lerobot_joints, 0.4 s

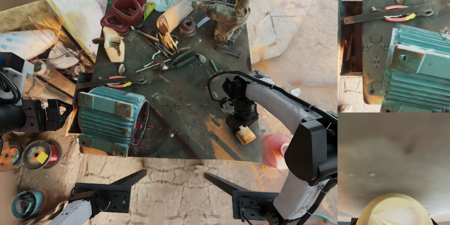R joints 18 130 94 -84 8 -13, 294 -238 29, -43 -28 -86, 55 -84 0, 56. L joints 13 77 98 -84 7 11, 276 351 319, 48 -2 -88, -1 -100 2, 92. Camera 175 47 669, 27 3 -96, 4 -100 -2
{"right_j1.pos": 18.0, "right_j2.pos": 129.9, "right_j3.pos": 93.7, "right_j4.pos": -83.9, "right_j5.pos": 8.2, "right_j6.pos": -12.9, "right_grip.pos": 61, "left_j1.pos": 12.5, "left_j2.pos": 77.0, "left_j3.pos": 98.1, "left_j4.pos": -83.8, "left_j5.pos": 7.5, "left_j6.pos": 11.3, "left_grip.pos": 100}

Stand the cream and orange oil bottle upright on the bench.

{"right_j1.pos": 18.6, "right_j2.pos": 123.7, "right_j3.pos": 91.6, "right_j4.pos": -83.0, "right_j5.pos": 6.5, "right_j6.pos": -13.1, "right_grip.pos": 17, "left_j1.pos": 12.5, "left_j2.pos": 77.0, "left_j3.pos": 98.1, "left_j4.pos": -83.8, "left_j5.pos": 7.5, "left_j6.pos": 11.3, "left_grip.pos": 100}
